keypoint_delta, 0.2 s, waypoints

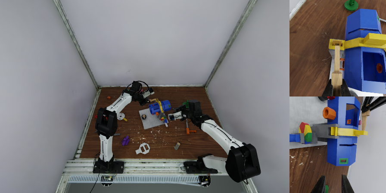R 209 737 471, -51 60 61, -20 -77 60, 26. L 18 748 574, 65 72 25, 37 -1 -93, 13. Camera 910, -1 77 64, 100 2 0

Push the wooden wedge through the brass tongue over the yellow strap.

R500500500500500500500500500 L506511505493502512503502487
